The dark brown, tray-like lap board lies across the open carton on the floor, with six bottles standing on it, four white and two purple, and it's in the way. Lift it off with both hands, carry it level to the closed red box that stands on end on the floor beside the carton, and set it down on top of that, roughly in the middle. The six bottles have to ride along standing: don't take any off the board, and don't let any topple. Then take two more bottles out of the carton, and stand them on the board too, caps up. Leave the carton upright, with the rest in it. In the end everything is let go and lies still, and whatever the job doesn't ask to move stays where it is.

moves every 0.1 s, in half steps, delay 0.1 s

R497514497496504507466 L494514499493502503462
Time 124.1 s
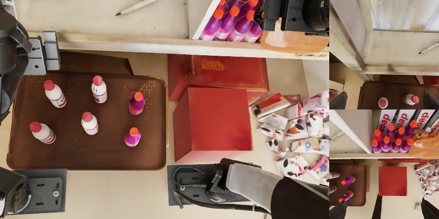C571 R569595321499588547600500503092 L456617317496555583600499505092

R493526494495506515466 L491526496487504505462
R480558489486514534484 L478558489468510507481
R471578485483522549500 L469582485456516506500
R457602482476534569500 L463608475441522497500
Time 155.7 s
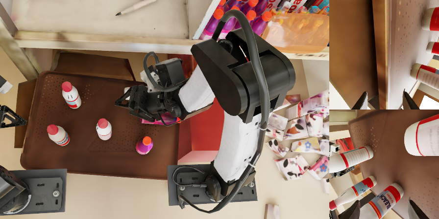C571 R503690305428569506567571477058 L431708295576565496564424493041

R537494562444602477500
R541492573454608477500
R545494576458610476500
R552504571465608474500
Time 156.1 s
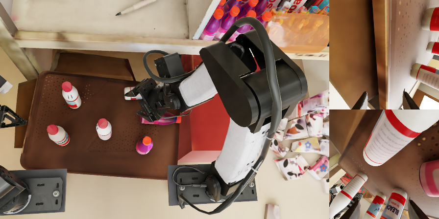C571 R509692309442581510557549434058 L431708295576565496564424493041

R553510573473604473500
R547518564483586476500
R542526550488568479500
R534526530491548484500
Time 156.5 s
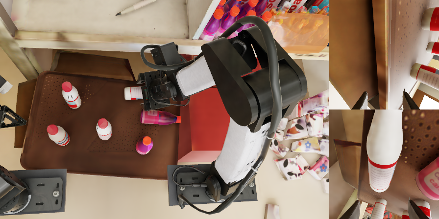C571 R515695318462591518520527406058 L431708295576565496564424493041

R526516522496534489500
R516504518500522492500
R511500517501514494500
R507498516503510495500
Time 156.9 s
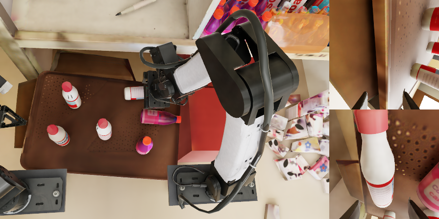C571 R518698319468593519508523403058 L431708295576565496564424493041

R508498512503508497500
R508498510503506497500
R506498510503506497500
R504498509503504497500
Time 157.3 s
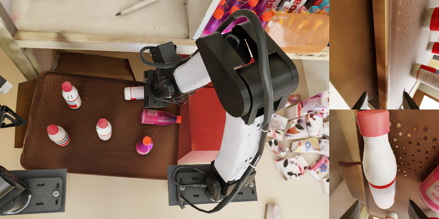C571 R519698320470593520506523403058 L431708295576565496564424493041

R503496507
R501498506
R500498502
hold
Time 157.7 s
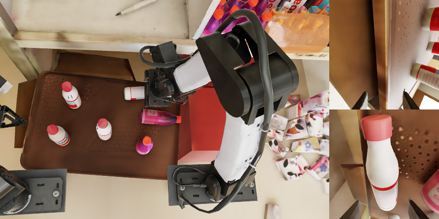C571 R519698321471593521505524403058 L431708295576565496564424493041

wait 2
R500504500502496500500
R502510500502492500500
R506526501502488498500
R510542500502484498500
R506546501502486498500
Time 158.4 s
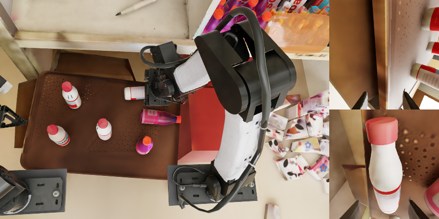C571 R520700322471593523506526403058 L431708295576565496564424493041

R502542502500488500500
R500532502500490500500
R497522503500492500500
R498512500502494502500
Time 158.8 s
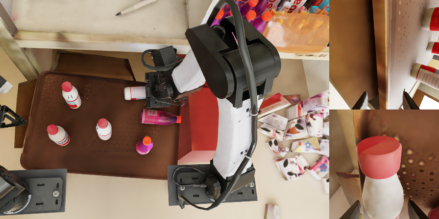C571 R521706323472593522509526404058 L431708295576565496564424493041

R496506499502494502500
R499506496
R499506494
R499506494498494502460
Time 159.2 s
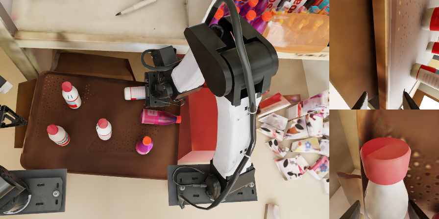C571 R521707324472593523510527404058 L431708295576565496564424493041

R499506494498496502460
R499504496498496502461
R499504496498498502461
R499504496498498500461
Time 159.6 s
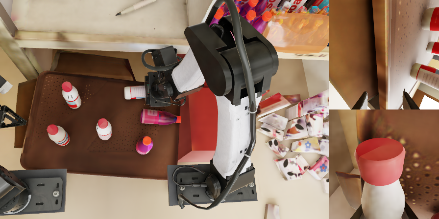C571 R521707323471593523511527404040 L431708295576565496564424493041

R499500496
R499496496
R499480494
R500466490
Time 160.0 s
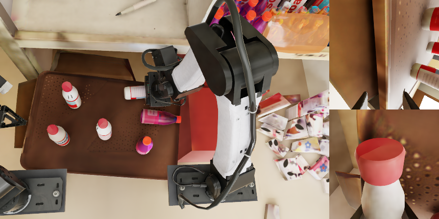C571 R521707323471593522512527404040 L431708295576565496564424493041

R499448487
R496432489
R492434498509500504490
R494444499509502504490
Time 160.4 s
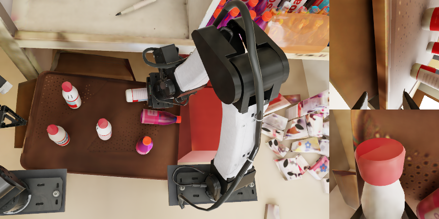C571 R522702321472594519512523403040 L431708295576565496564424493041

R495464495
R495476493
R495480497
R495480497
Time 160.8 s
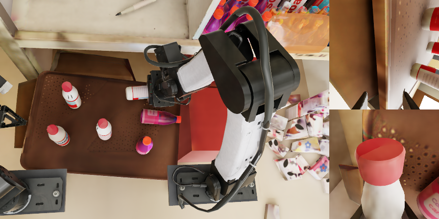C571 R522699320471594521512525404040 L431708295576565496564424493041

R495480497
R494480499
R496482501
R498488502
R500496498
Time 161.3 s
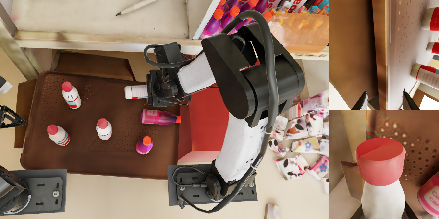C571 R521697320471593522512527404040 L431708295576565496564424493041

hold
hold
hold
hold
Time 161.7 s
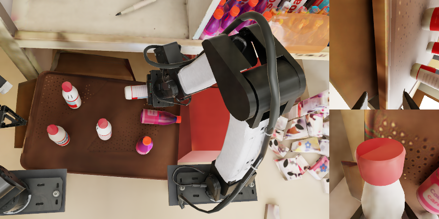C571 R521697320470593522511526404040 L431708295576565496564424493041

R496496501506492501490
R493494503510486502490
R484486500523468505490
R477480501536452506490
R470478487544432504490
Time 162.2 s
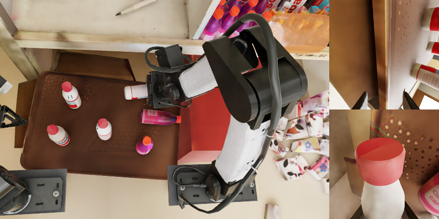C571 R521696320469592525514531406040 L431708295576565496564424493041

R468478477551418501490
R467480466556406496490
R466480462561402493490
R463478465564398490490
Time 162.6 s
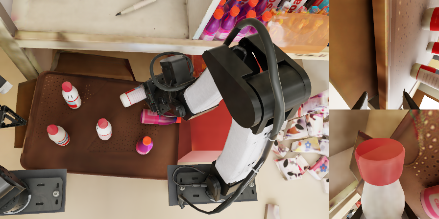C571 R516692318454581537545557432040 L431708295576565496564424493041

R464480467566398488490
R463482475570400489490
R462486477574400490490
R463494475574402490490
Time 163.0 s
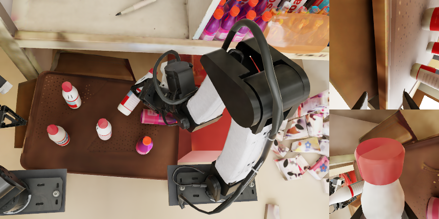C571 R510686316438569539568571483040 L431708295576565496564424493041

R464496476576404492490
R465494482579408497490
R462492485582410502490
R459490493587412505490
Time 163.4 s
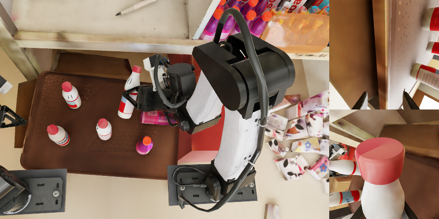C571 R505684313424557532565564540040 L431708295576565496564424493041

R458488497590414510490
R462494496595418513490
R465502492599420516490
R472522488587430515490
